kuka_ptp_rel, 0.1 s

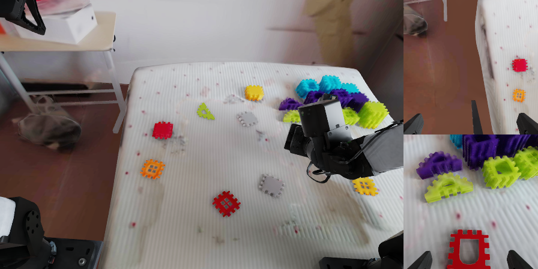R joints 27 87 22 18 34 28, 319 -256 43, 76 -24 -60, -29 -96 2, 76. L joints 13 77 99 -84 7 12, 276 350 321, 47 -2 -88, -3 -100 1, 95. Camera -99 22 501, 67 1 -75, 5 -100 3

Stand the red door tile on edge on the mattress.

R: PTP_REL {A1 -0.03, A2 0.97, A3 -0.24, A4 1.17, A5 0.09, A6 -0.03}
